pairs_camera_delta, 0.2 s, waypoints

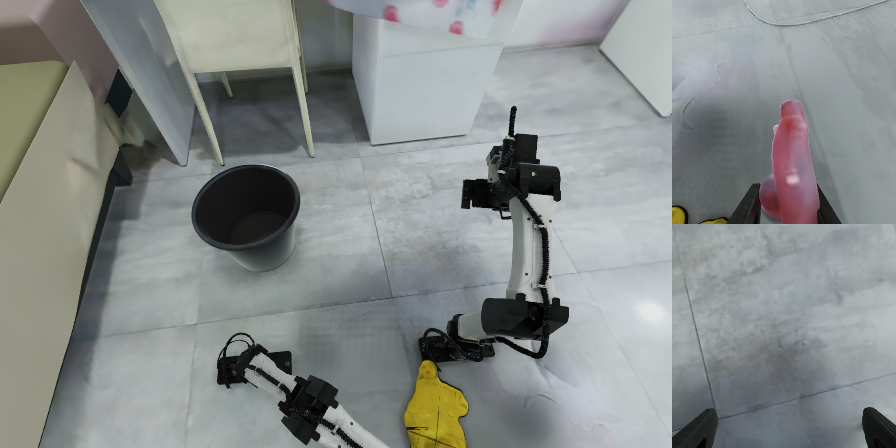R 369 -59 836, 8 8 99, 99 9 -9, 93. L 343 532 591, 81 37 46, -10 85 -52, 31. Camera 1003, -2 -54 -84

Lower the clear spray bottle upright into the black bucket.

R: position x=+0 y=+0 z=+0 grip=+1 | L: position x=-5 y=-12 z=-11 rotation rx=-0.4 ry=+0.4 rz=+0.4 grip=-31
